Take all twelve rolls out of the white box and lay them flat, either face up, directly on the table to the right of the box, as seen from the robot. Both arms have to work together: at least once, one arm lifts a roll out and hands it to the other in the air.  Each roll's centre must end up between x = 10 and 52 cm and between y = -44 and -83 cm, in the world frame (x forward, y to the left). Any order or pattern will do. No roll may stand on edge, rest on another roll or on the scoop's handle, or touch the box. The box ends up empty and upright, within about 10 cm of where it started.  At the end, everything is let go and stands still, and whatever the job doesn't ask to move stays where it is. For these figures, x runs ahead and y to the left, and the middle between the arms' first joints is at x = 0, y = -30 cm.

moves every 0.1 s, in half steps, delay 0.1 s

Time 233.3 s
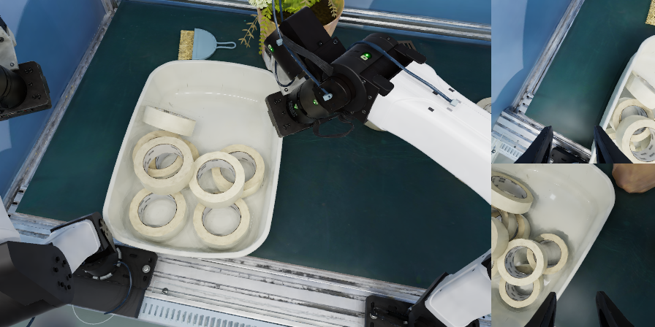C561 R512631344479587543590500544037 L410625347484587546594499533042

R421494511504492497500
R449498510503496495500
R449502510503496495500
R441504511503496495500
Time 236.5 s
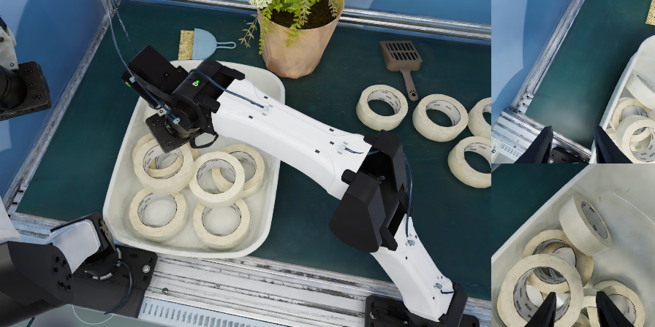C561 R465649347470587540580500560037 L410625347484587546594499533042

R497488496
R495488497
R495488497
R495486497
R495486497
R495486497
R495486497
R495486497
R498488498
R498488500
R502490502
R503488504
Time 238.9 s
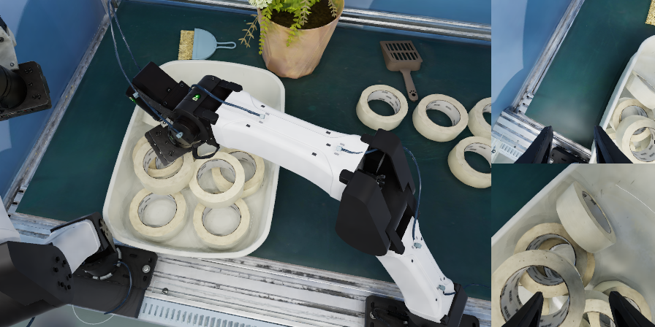C561 R466656346472587541580498560063 L410625347484587546594499533042

R492522510506500509500
R488510512506502509500
R490504512505502507500
R492502510505502507500
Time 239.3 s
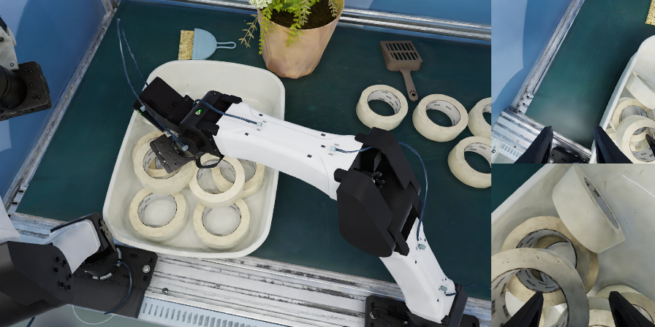C561 R466661346471586542580498560063 L410625347484587546594499533042

R495510507
R499514504
R497506505
R497506505
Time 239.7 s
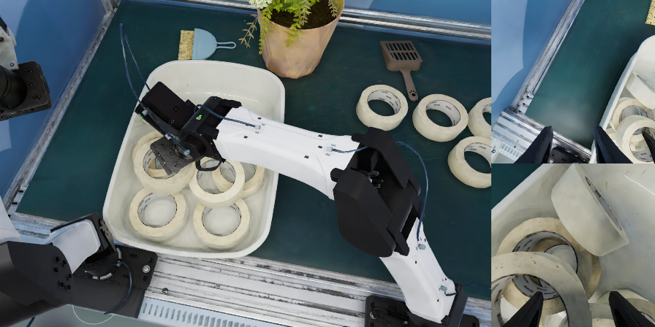C561 R466664347470585543580499560063 L410625347484587546594499533042

R497504505
R499504504
hold
hold
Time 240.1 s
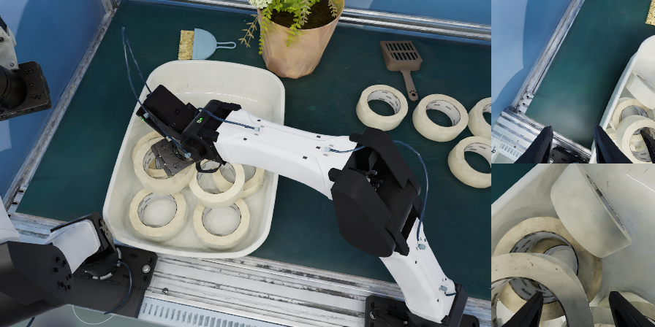C561 R465665347469585543580499560063 L410625347484587546594499533042

R501496504
hold
hold
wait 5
R500498500500500500460
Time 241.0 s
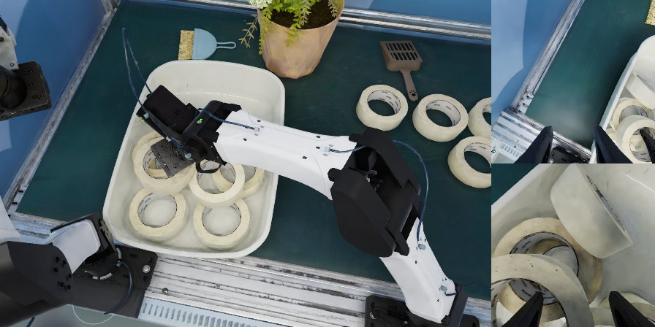C561 R465665347469585543580499560063 L410625347484587546594499533042

R500498500500500500460
R500498500500500500460
R500498500500500500473
R500500500500500500474
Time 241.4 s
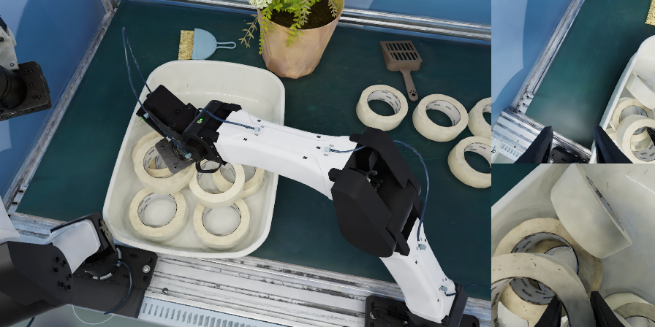C561 R465665347469585543580499559026 L410625347484587546594499533042

R500500500500500500474
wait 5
R498488500
R496478503
R496450503
R493422505
R498406509500498502490
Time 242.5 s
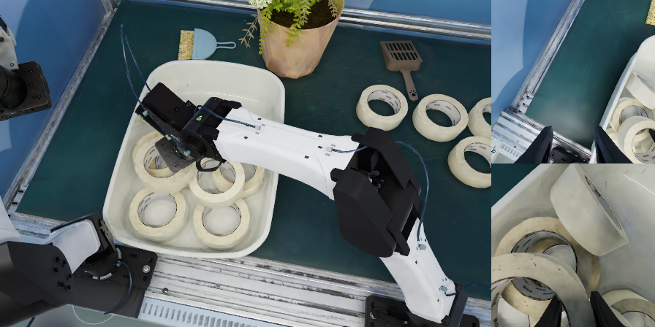C561 R466662347470585543580499559026 L410625347484587546594499533042

R512408508500496498490
R544440508495490487490
R572464515492484479490
R572478515490482480490
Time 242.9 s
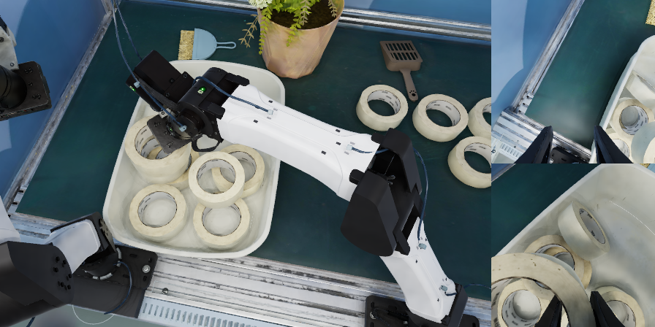C561 R468649349470585543579497561026 L410625347484587546594499533042

R576476514491476483490
R573468508493472487490
R576466506494468489490
R559476499494472491490
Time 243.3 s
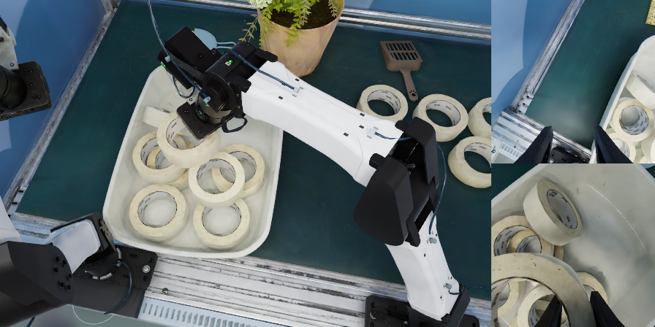C561 R481647354476589539575492566026 L410625347484587546594499533042

R560490497490470490490
R566498494488468490490
R577500489486466488490
R561494488488470492490
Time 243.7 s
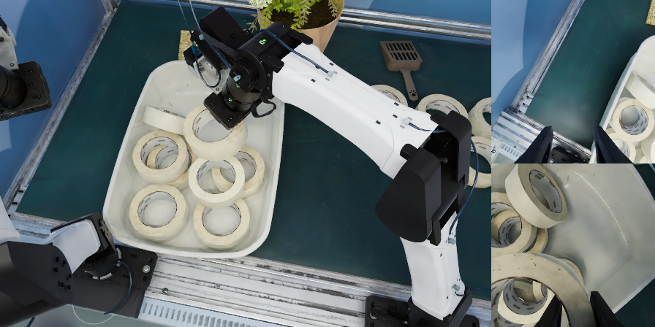C561 R494645356478592533566490574026 L410625347484587546594499533042

R561488486489470494490
R563488480489466496490
R574494474485462495490
R556494475487468496490
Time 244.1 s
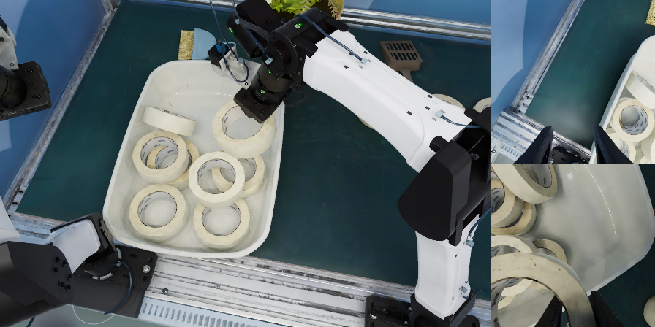C561 R506643356478594527557490581026 L410625347484587546594499533042

R561492476487468498490
R563498470485464499490
R572500462482460499490
R551498466484468501490
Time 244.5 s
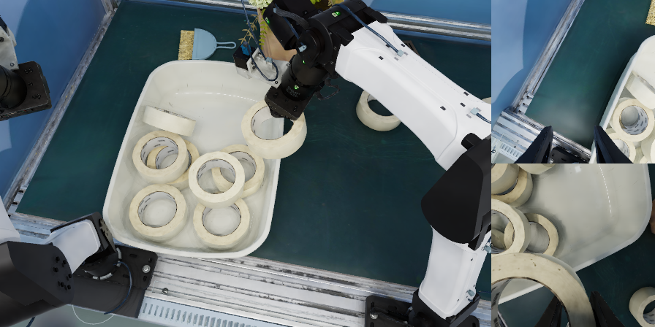C561 R519642355478595521547491588026 L410625347484587546594499533042

R554506471485466505490
R556518473483462507490
R561524470481458508490
R567528477482456512490
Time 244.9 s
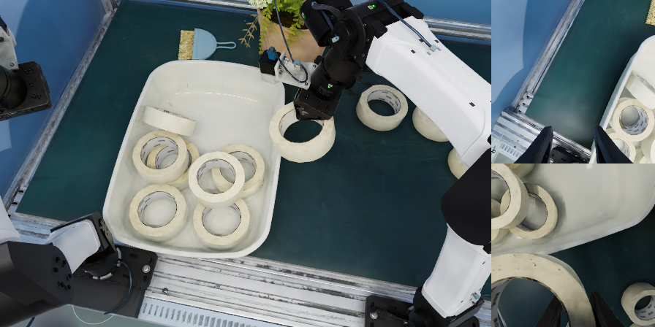C561 R531644354476596514537495593026 L410625347484587546594499533042

R565530477485454515490
R554530475485454519490
R551530480488454525490
R550530486489452529490
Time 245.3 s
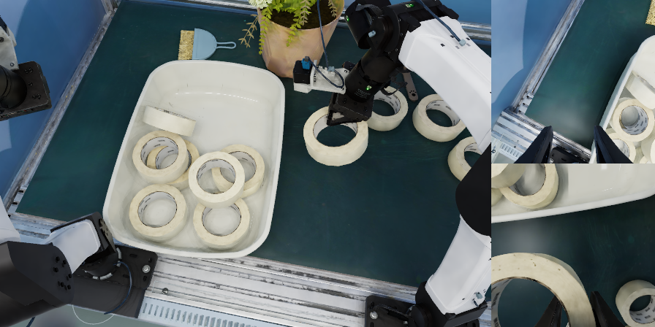C561 R544649354471596506522500598026 L410625347484587546594499533042

R534524485491458526490
R520530506491462526490
R507542527489464527490
R498544533487468527490
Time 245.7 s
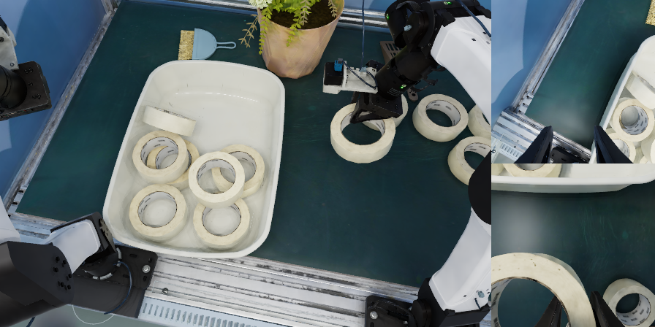C561 R553651358463593504507499600026 L410625347484587546594499533042

R498544545489474527490
R500540545491478526490
R497542547491480526490
R491538526488484523490
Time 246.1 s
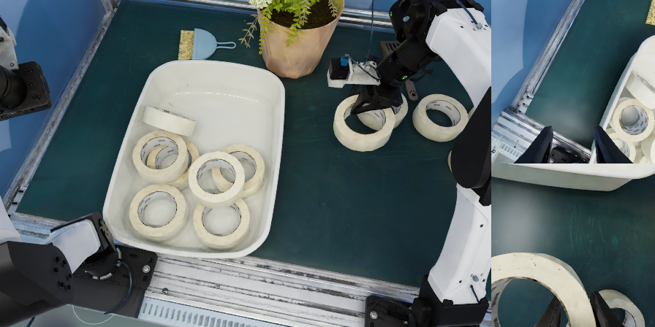C561 R556658370457590503498496600026 L410625347484587546594499533042

R487544509486486521490
R485544497485488519490
R485544497485490519490
R488546500487494517490
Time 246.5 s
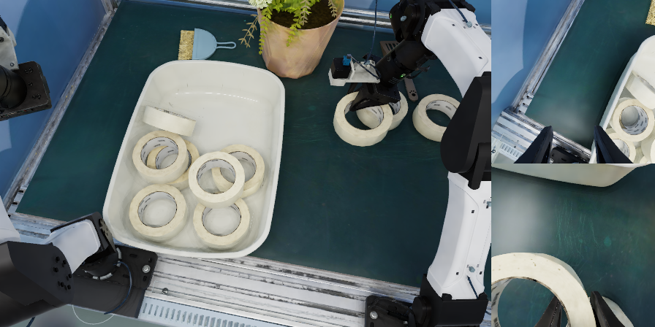C561 R557663373455589500493496600026 L410625347484587546594499533042

R490540502489494516490
R488532500489496516490
R485530495489496516490
R482530491489496516490
